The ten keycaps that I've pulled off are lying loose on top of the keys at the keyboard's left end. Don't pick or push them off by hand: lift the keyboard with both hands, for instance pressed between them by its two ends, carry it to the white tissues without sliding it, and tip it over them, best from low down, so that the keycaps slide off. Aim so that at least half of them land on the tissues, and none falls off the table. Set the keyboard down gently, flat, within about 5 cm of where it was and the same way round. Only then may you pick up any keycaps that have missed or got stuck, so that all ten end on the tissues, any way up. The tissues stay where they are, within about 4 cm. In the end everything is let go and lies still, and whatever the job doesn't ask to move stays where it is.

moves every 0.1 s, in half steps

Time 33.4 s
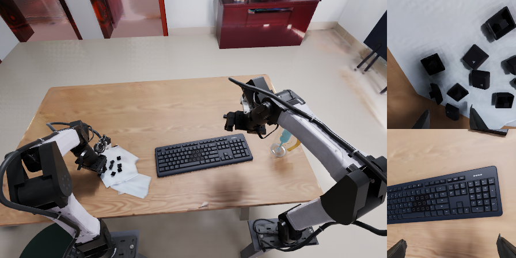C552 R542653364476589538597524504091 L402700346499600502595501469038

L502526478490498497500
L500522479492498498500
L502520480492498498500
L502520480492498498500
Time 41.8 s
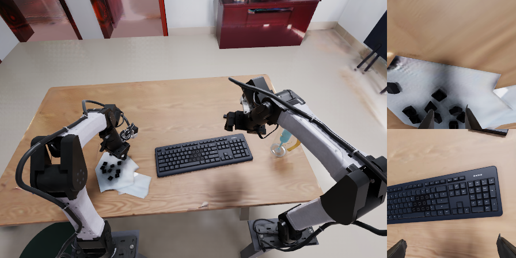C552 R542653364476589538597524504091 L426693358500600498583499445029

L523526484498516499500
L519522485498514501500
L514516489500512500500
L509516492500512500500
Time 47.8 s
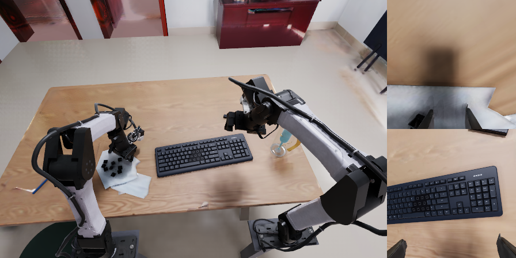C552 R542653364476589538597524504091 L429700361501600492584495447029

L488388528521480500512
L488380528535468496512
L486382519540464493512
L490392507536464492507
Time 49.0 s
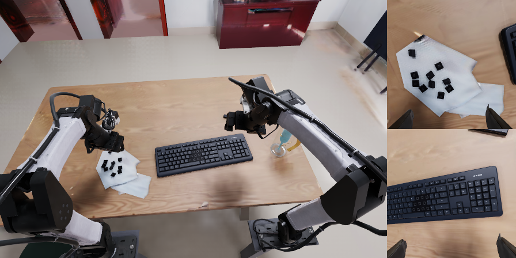C552 R542653364476589538597524504091 L424669355506597524599498483074

L488440469526468489510
L488440469526470489507
L487438465526468489512
L484438462527466487509
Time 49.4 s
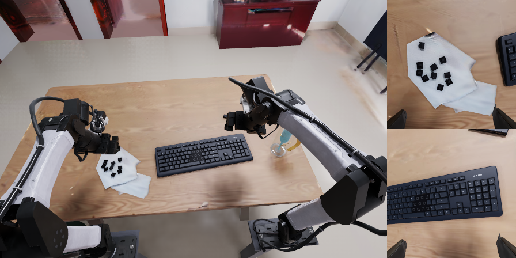C552 R542653364476589538597524504091 L421661349506593536600495497088

L489454474522474490500
L496470486512484493500
L501486496506492495500
L501490498505494497500
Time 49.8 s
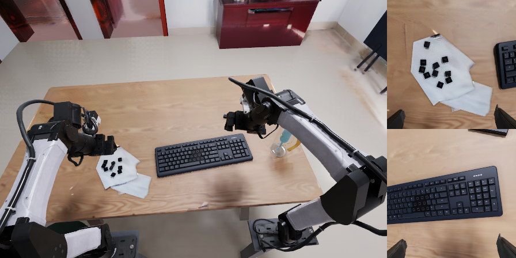C552 R542653364476589538597524504091 L420658346505591541600493504090

L501490498505494497500
L501490498505496497500
L500488500505496497500
L500488500
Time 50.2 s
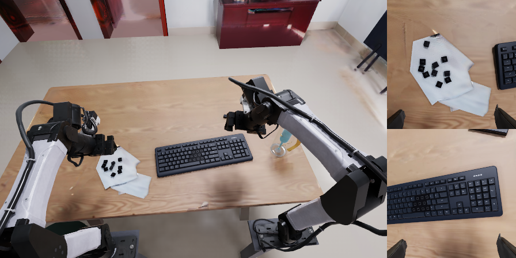C552 R542653364476589538597524504091 L421657346506591542599491505090

L498492499
L498494501
L499496502
hold
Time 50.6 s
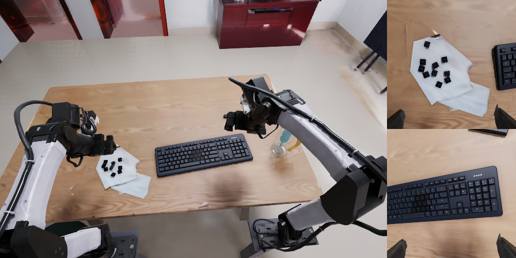C552 R542653364476589538597524504091 L420657346506590543599491506090

hold
hold
hold
hold
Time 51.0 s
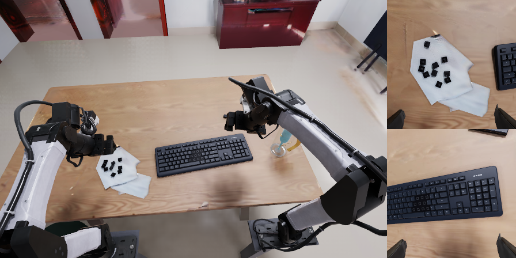C552 R542653364476589538597524504091 L420657346506590543599491506090

hold
hold
hold
hold
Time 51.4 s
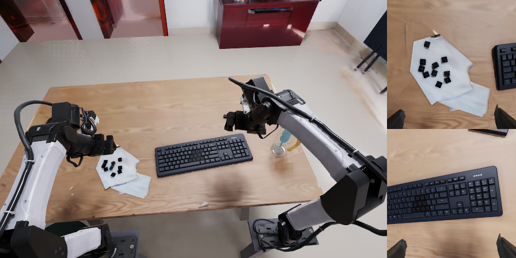C552 R542653364476589538597524504091 L420657346506590543599491506090

hold
hold
hold
hold
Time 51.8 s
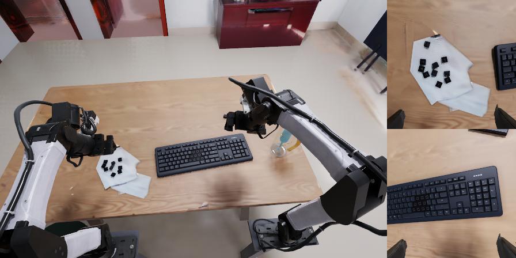C552 R542653364476589538597524504091 L420657346506590543599491506090

done
